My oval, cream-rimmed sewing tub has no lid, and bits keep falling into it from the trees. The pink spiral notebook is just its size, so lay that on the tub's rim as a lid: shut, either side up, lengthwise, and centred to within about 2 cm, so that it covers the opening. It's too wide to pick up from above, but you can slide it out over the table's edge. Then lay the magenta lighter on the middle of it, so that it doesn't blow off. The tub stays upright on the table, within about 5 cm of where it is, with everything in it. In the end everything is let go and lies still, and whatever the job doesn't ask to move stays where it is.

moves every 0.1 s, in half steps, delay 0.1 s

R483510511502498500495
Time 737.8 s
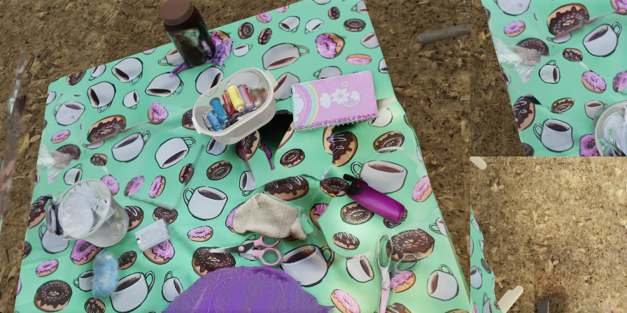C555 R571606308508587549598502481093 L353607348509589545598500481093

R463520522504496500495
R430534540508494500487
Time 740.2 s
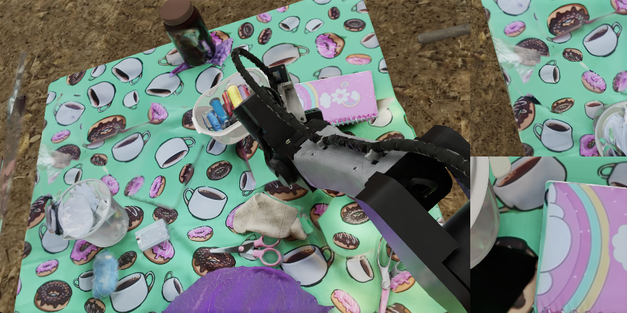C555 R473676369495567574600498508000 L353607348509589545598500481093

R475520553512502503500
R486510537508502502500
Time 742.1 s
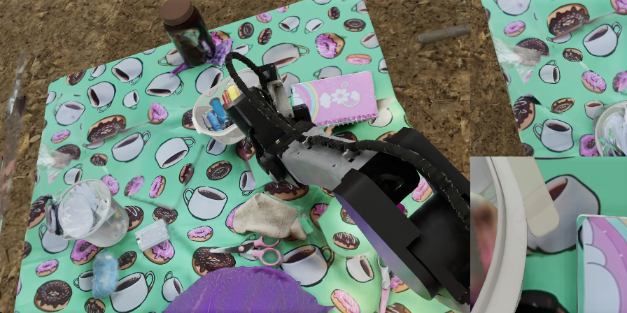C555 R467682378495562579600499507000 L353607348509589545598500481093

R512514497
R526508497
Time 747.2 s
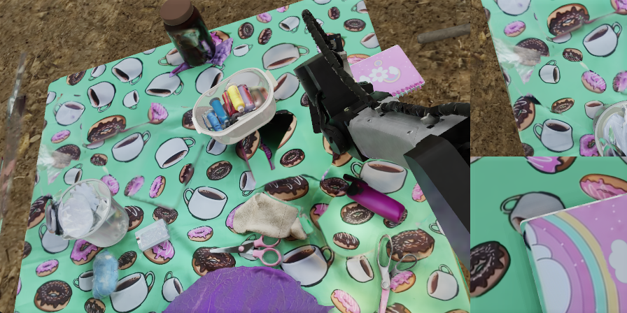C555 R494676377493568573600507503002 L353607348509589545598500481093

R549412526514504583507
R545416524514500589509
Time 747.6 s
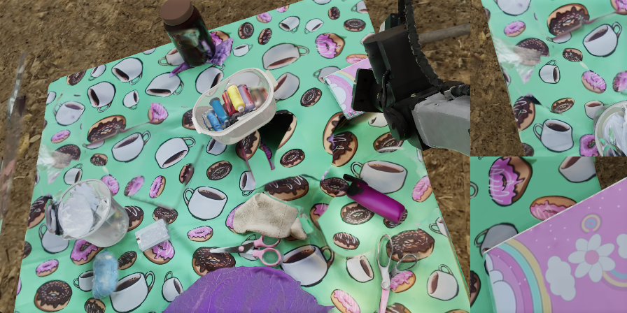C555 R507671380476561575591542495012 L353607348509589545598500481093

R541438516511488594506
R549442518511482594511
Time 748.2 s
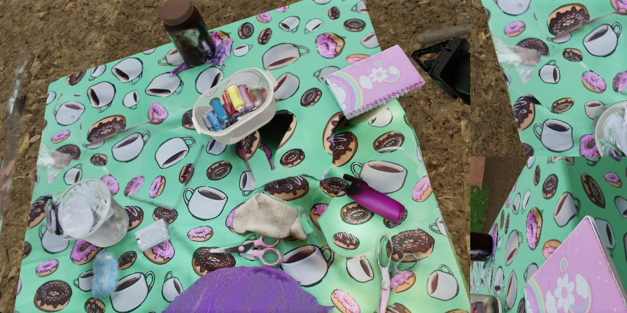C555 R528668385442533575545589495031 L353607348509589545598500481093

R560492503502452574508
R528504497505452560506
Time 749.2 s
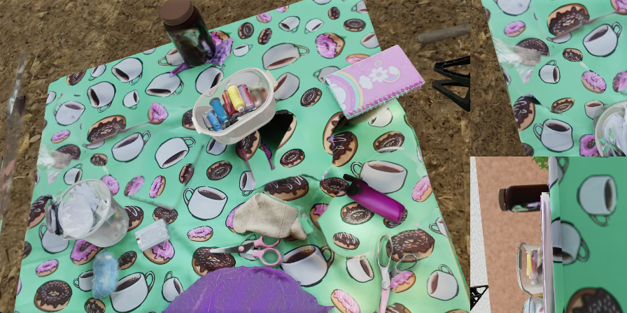C555 R532680385413501549499600496043 L353607348509589545598500481093

R456500494504488500500
R470500495504492500500
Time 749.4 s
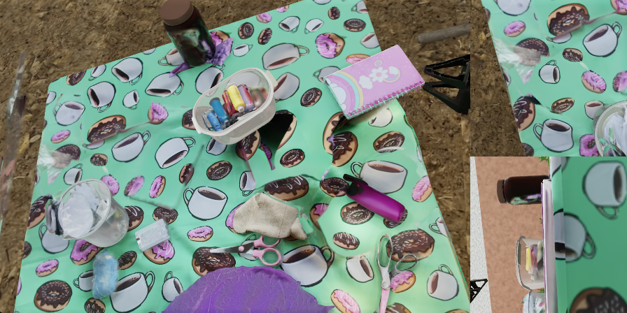C555 R528680384411501546499600496043 L353607348509589545598500481093

R482500497504494500500
R490502498
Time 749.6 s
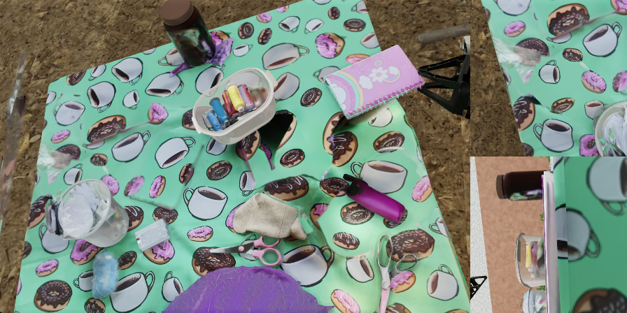C555 R526679384411500545499600496043 L353607348509589545598500481093

R492502498
R492502498
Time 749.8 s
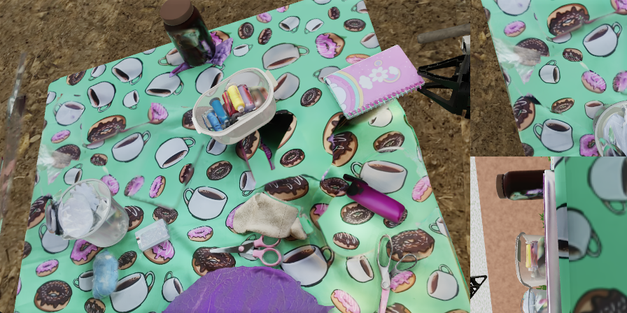C555 R526679384411500545499600497043 L353607348509589545598500481093

R492504498
R492504498
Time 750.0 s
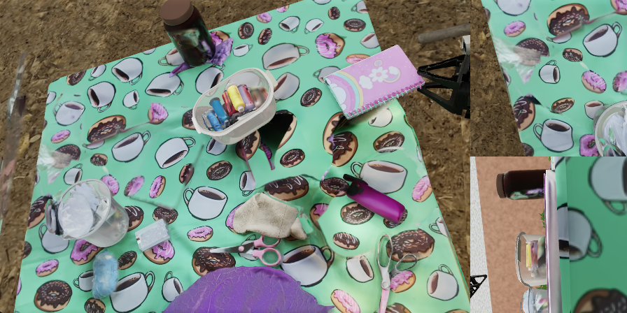C555 R526679384410500544499600497043 L353607348509589545598500481093

R492502498
R494500498
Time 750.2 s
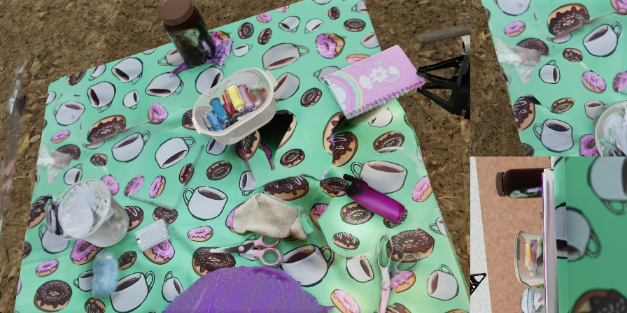C555 R526680384410500544499600497043 L353607348509589545598500481093

hold
hold
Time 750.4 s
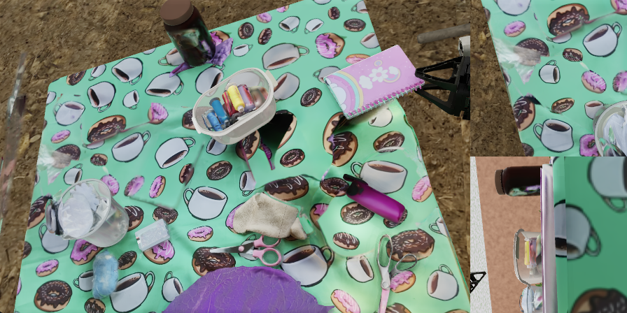C555 R525680384410500543499600498043 L353607348509589545598500481093

hold
hold
R502500502500500500460
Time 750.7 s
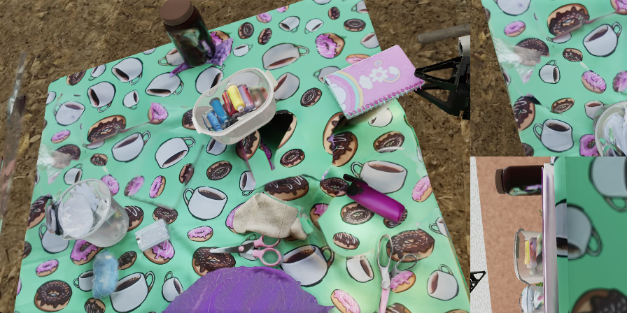C555 R525680384410500543499600498043 L353607348509589545598500481093

R502500502500500500460
R502500500498500500479
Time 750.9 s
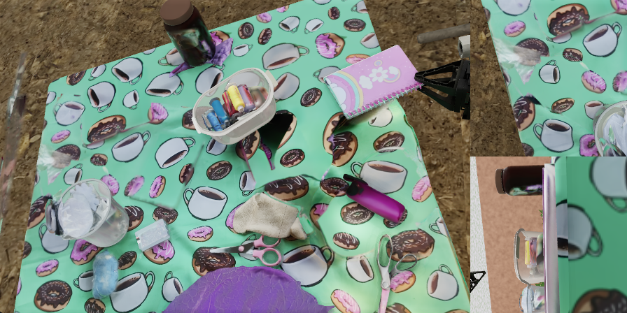C555 R525680384410500543499600498013 L353607348509589545598500481093

R502502500498500500495
R502502500498500500495
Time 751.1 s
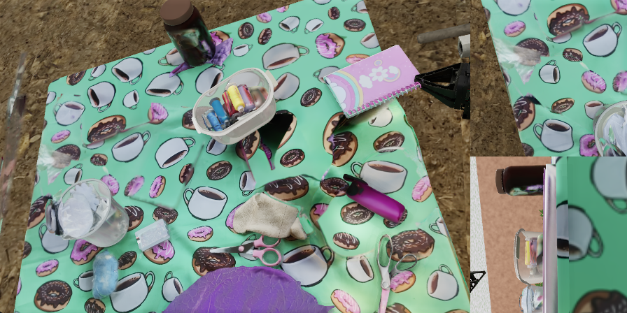C555 R525680384410500543499600498005 L353607348509589545598500481093

R502500500498500500495
R502476500
R502452500
R500414500
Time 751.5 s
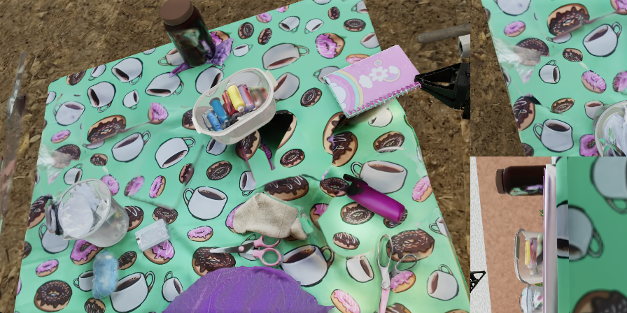C555 R525680384410500543499600498005 L353607348509589545598500481093

R500378500
R488348501506498500495
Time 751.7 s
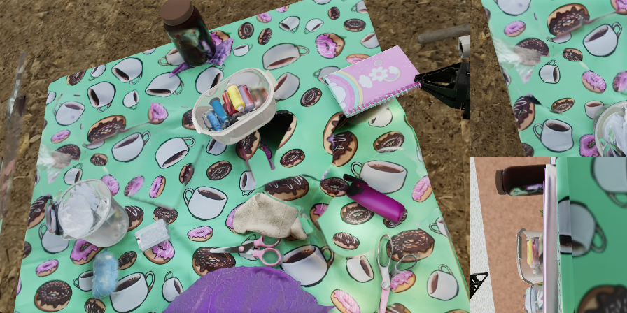C555 R525677383410501543498600494005 L353607348509589545598500481093

R478336501510496500495
R462360496508492500495
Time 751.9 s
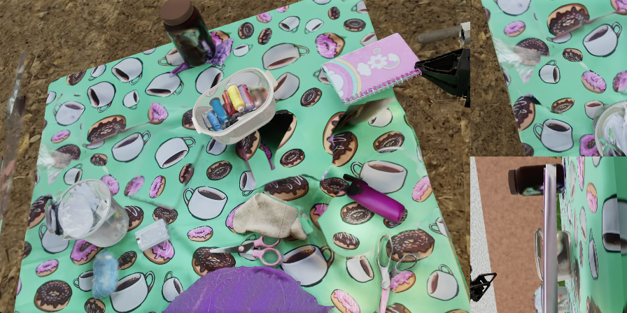C555 R525667384410501543498600495005 L353607348509589545598500481093

R451392490502490500495
R461436490498492500495
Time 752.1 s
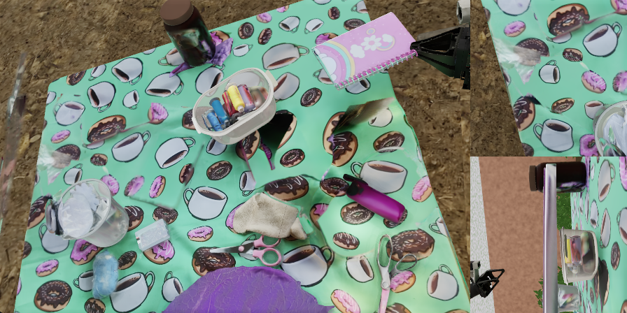C555 R522657384409500541499600498005 L353607348509589545598500481093

R478460491
R494468494
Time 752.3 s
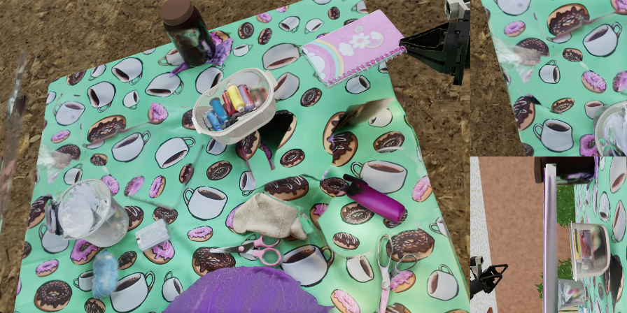C555 R518655384408500538499600496005 L353607348509589545598500481093

R502466496
R502462496506502500495
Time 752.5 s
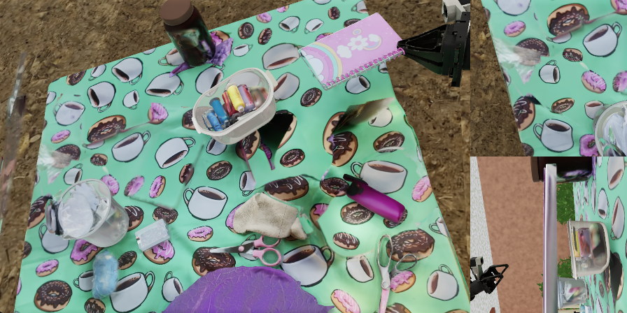C555 R518655383408501538498600494005 L353607348509589545598500481093

R502462496508502500495
R502462498508502500495
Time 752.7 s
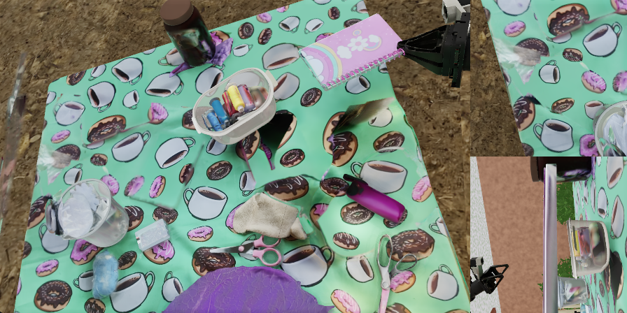C555 R518655383408501538498600494005 L353607348509589545598500481093

R502468500508502500495
R502482502
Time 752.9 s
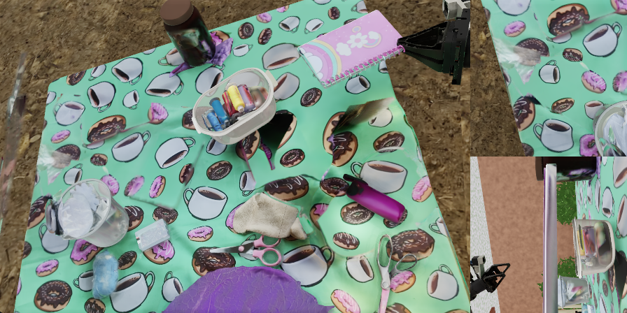C555 R518652383408500538498600496005 L353607348509589545598500481093

R502496502
R502504502
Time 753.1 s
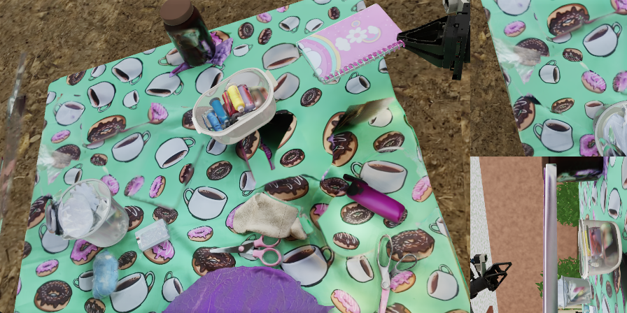C555 R518650383408500538499600497005 L353607348509589545598500481093

R502506500
R500506500
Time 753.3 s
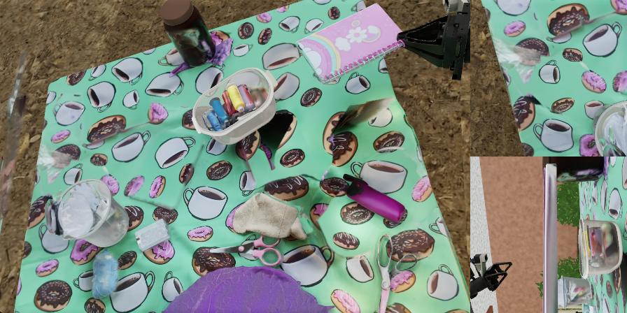C555 R518650383408500538499600498005 L353607348509589545598500481093

R500506500
R500504502
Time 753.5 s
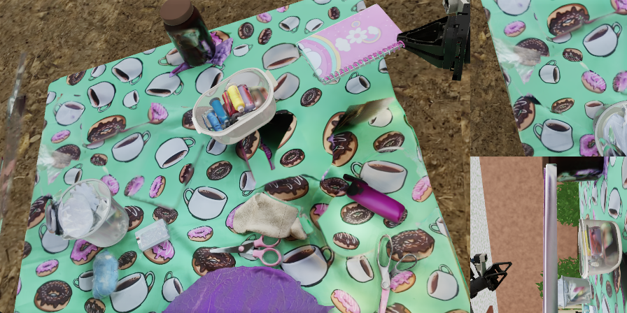C555 R518650382408500538498600498005 L353607348509589545598500481093

R502504502
R500504502
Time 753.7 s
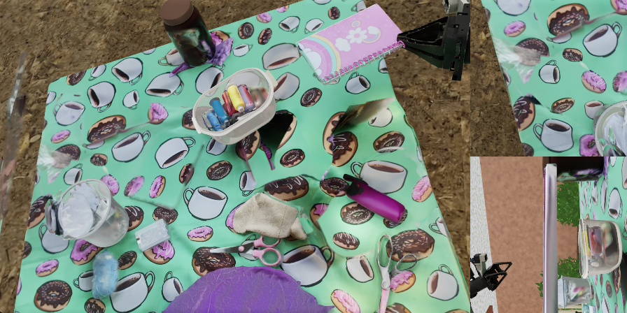C555 R518650383408500538499600498005 L353607348509589545598500481093

R500504502
R500504502
R500504502
R500504502
R500504502
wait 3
R478502501500498498495
R454500500
R414498498500494498495
R378492496502490498495
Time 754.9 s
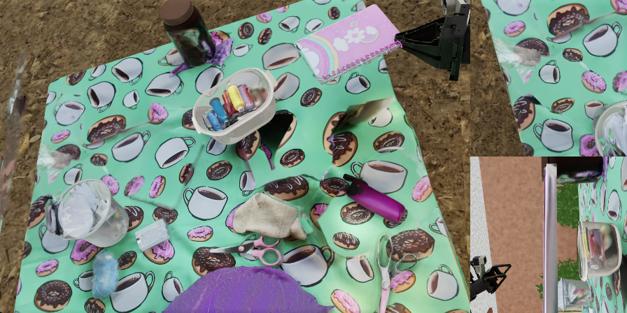C555 R516650383408500539499600497005 L353607348509589545598500481093

R349492493502488496495
R339492492504490496495
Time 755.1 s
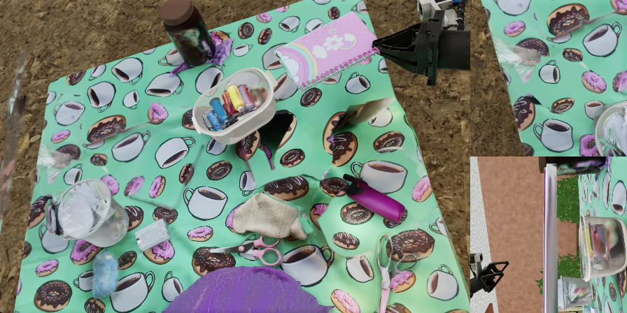C555 R505651382406500535499600497005 L353607348509589545598500481093

R347504492504494496495
R359516489502496496495
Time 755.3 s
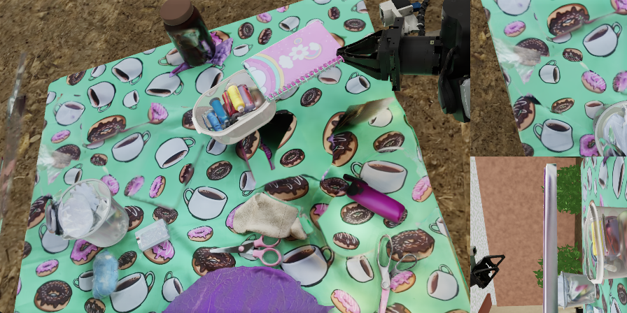C555 R491649380405501531500600498005 L353607348509589545598500481093

R383526490502498496495
R400536493500500494495
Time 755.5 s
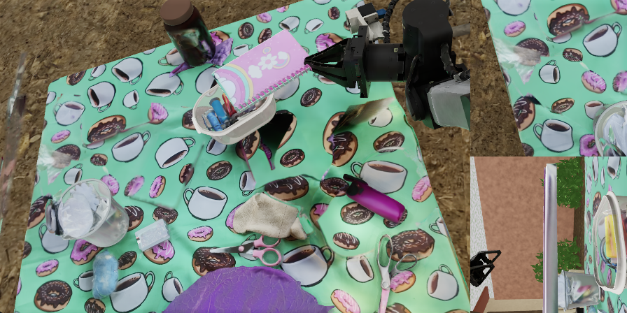C555 R479649378404501528501600499005 L353607348509589545598500481093

R424538496
R440532499498500496495
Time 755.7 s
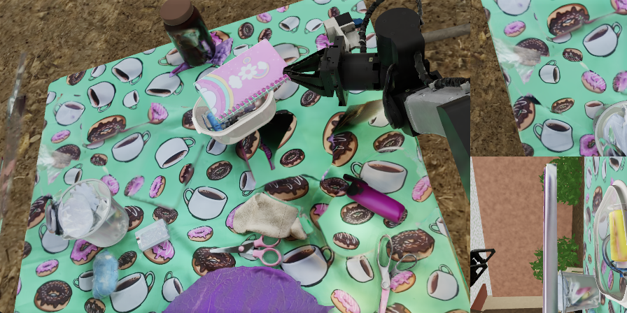C555 R471651377404502527502600499005 L353607348509589545598500481093

R466522502
R484516505
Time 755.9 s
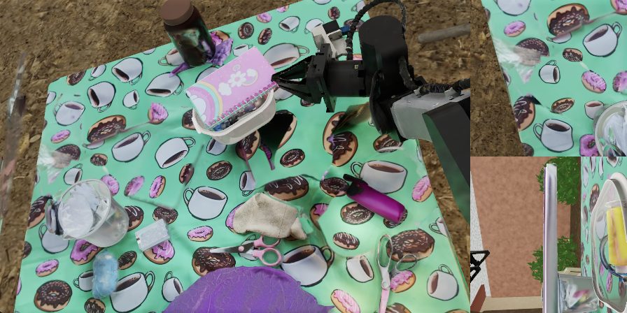C555 R466652377404503527502600498005 L353607348509589545598500481093

R494514504
R496512502
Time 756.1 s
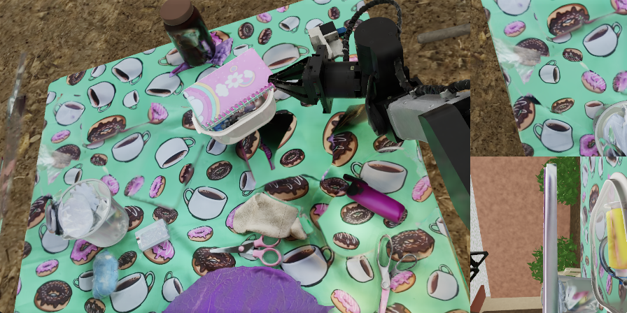C555 R466653377404503527502600498005 L353607348509589545598500481093

R496512502
R496514500
